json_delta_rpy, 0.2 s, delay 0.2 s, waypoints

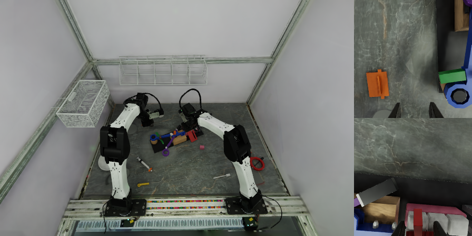R 456 -29 78, 38 13 -92, 48 -87 8, 32. L 456 210 126, 24 -24 -94, -93 -32 -16, 33. Camera -114 58 871, 64 -2 -77, -2 -100 1

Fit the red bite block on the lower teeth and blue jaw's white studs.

{"right": {"position": {"x": 0.5, "y": 1.4, "z": 3.1}, "rotation": {"roll": 0.4, "pitch": -0.3, "yaw": 0.1}}, "left": {"position": {"x": 0.1, "y": 0.3, "z": -0.2}, "grip": 0.34}}
